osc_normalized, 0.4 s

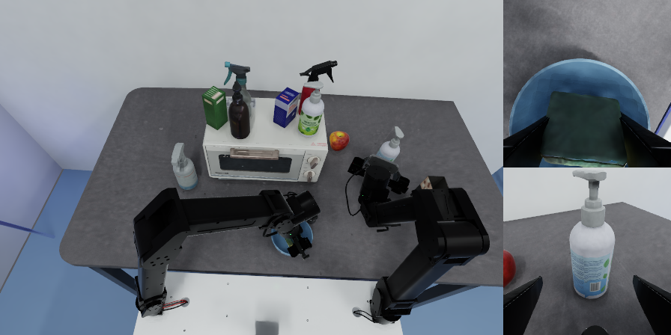R 411 -363 88, 83 -47 -29, -49 -87 0, 90. L 182 -73 52, 14 -29 -95, -90 -45 1, 58. Camera -125 41 845, 56 1 -83, 3 -100 1

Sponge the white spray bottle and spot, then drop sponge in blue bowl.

[0.002, 0.000, 0.000, 0.000, 0.000, 0.000, -0.96, -0.003, -0.003, -0.001, 0.000, 0.000, 0.000, 0.60]
